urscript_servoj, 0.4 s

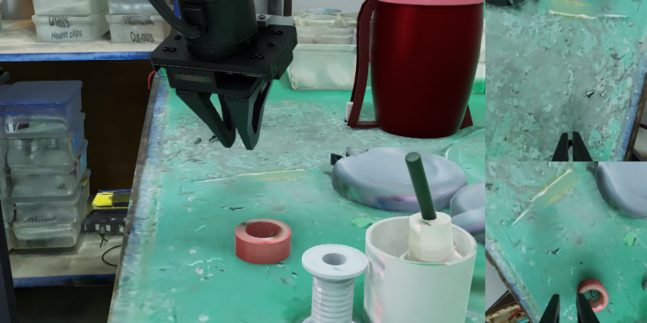R joints 9 119 98 -57 -15 -53, 436 -196 90, 15 30 -94, 89 -45 0, 17. L joints -21 125 105 -55 19 49, 433 92 84, 10 -38 -92, -95 -31 2, 6. Camera 420 -713 256, 3 94 -35, 100 -4 -1
servoj([0.1485, 2.0816, 1.7138, -0.9932, -0.2645, -0.9274]) # right
rq_move(207) # right
servoj([-0.3626, 2.1861, 1.8406, -0.9606, 0.3399, 0.8466]) # left
rq_move(238) # left

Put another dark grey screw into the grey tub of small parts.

servoj([0.2531, 2.0302, 1.5958, -0.8014, -0.2732, -0.7224]) # right
rq_move(206) # right
servoj([-0.2496, 2.1284, 1.8766, -0.9529, 0.3479, 0.7822]) # left
rq_move(246) # left
